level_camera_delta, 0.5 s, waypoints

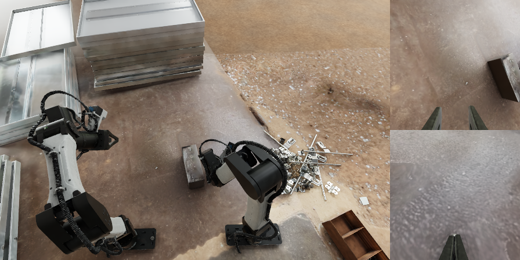R 145 866 432, 40 60 69, 86 1 -51, 2. L -307 640 398, 37 78 50, 93 -32 -18, 29. Camera 881, 0 82 57, 100 0 0

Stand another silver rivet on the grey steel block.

R495465493480505508498 L500499500499499499501
